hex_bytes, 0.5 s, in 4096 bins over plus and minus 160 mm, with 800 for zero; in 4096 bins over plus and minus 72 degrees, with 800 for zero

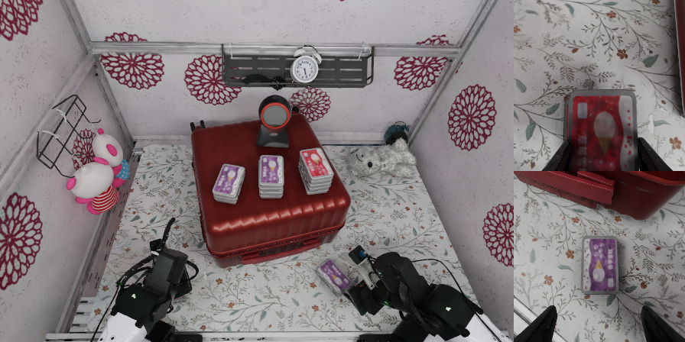R 269 773 260, -35 81 47, 80 0 60, 80. L -219 805 284, -12 83 54, 95 -7 31, 59. Camera 879, 1 77 64, 100 -1 0

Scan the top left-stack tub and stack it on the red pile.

8008008008008008002127AD7EE8348037F2814792
